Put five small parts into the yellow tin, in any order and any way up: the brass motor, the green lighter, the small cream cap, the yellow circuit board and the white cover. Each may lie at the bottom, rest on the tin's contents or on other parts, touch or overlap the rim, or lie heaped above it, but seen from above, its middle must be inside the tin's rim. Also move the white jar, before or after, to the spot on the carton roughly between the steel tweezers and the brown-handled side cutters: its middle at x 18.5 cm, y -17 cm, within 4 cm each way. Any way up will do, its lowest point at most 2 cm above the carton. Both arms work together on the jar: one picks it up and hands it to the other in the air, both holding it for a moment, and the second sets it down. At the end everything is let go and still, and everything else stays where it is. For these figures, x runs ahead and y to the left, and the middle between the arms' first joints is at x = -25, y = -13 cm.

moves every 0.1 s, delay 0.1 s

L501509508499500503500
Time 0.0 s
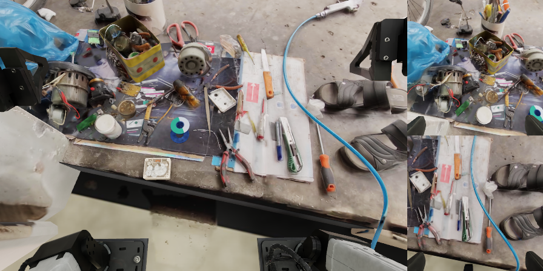C566 R569563305498589546600504497094 L430563309501559581600500499094

L501517515498500506500
L509542521487509512500
L514557525477517517500
L515564525469526521495
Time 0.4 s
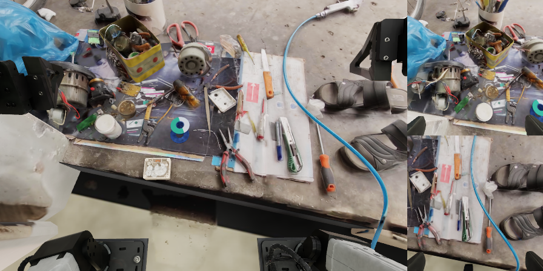C566 R569563305498589546600504497094 L433571312502566575600504493094

L515565519465531522495
L513555513465535522492
L512543511468538521494
L512543511468541519492
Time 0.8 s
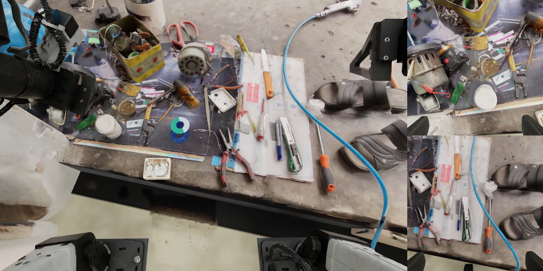C566 R569563305498589546600504497094 L437593320505590543591514461086

L511549510466542518494
L511555514468541515494
L512558518470539513500
L512553519480528508500
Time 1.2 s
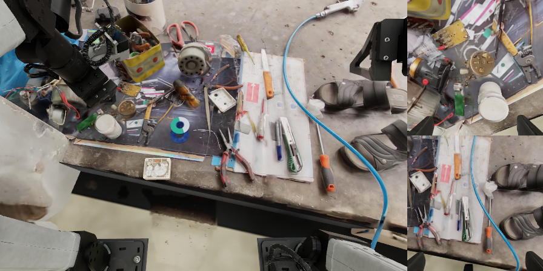C566 R569563305498589546600504497094 L440609330500599513566509426078

L512546517487518505500
L508534505492509502500
L506525503495505501500
L504515500497503501500
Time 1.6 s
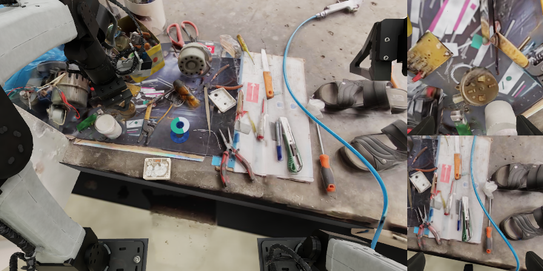C566 R569563305498589546600504497094 L443624335497600499552500415077

L504510498497502501500
L504508496496502501500
L503508494496502500500
L503508494495502500500
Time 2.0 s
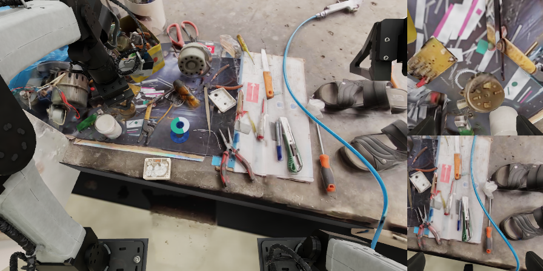C566 R569563305498589546600504497094 L443625336496600500552502414077

L503508494495502500500
L503507494496502500500
L502504495497501500500
L501500495
L500500495
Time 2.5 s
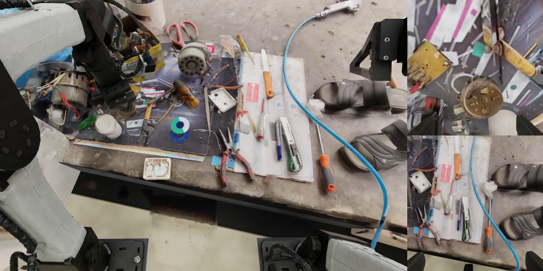C566 R569563305498589546600504497094 L444627336496600498550500414077

L500500496
L500500496
L500500496
L500500497
L500500498
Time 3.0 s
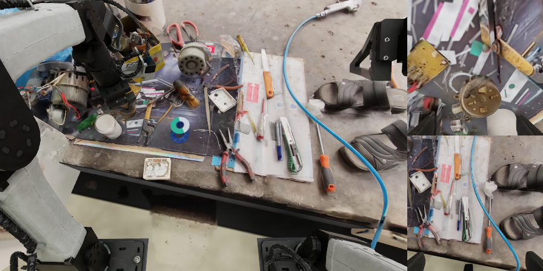C566 R569563305498589546600504497094 L444627335496600497550499414077

hold
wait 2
R496503512504503500500 L500506502502500500500
R492505524507507499500 L500512505503500500500
R476518534508505500500 L500518505504500500500
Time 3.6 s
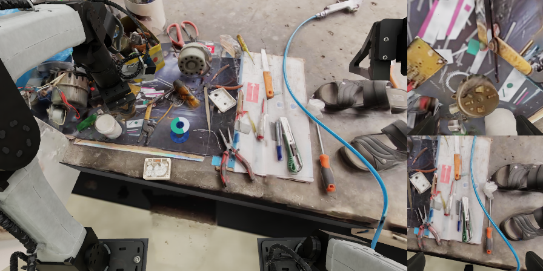C566 R569564306498589546600504497094 L444629334496600495550498414077

R463525540509502500500 L500520509505500500500
R453537540506489500495 L501520509505500500500
R449541540504478499495 L501519510504500500500
R450546541501469498492 L500515509503500500500
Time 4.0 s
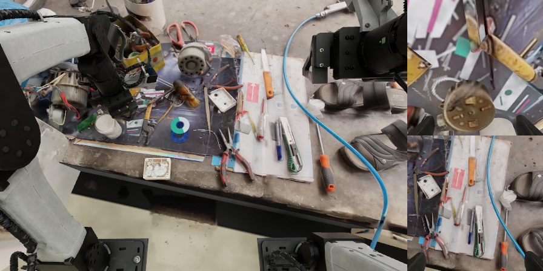C566 R555575315494588547600504505091 L444634332496600494550497414077

R448551540499462496492 L500512508
R448553540499462497492 L500508508
R448552540500463497492 L500506507
R448552541502474499492 L500504509503500500495
